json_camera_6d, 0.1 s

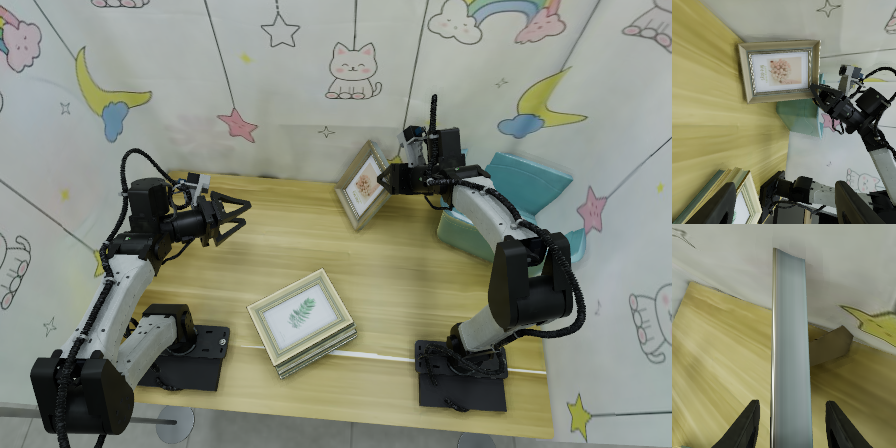R 124 -105 950, -57 -9 82, 82 -6 57, 45. L -196 -21 850, 84 -21 49, 34 -51 -79, 64. Camera 955, 1 -46 -89
{"right": {"position": [0.124, -0.105, 0.950], "rotation": [0.000, -0.994, -0.109, 0.821, -0.062, 0.567], "gripper": 0.045}, "left": {"position": [-0.196, -0.021, 0.850], "rotation": [-0.417, -0.835, 0.359, 0.336, -0.509, -0.793], "gripper": 0.064}}

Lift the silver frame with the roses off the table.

{"right": {"position": [0.126, -0.105, 0.953], "rotation": [0.002, -0.994, -0.109, 0.828, -0.059, 0.558], "gripper": 0.025}, "left": {"position": [-0.196, -0.021, 0.850], "rotation": [-0.417, -0.835, 0.359, 0.336, -0.509, -0.793], "gripper": 0.064}}
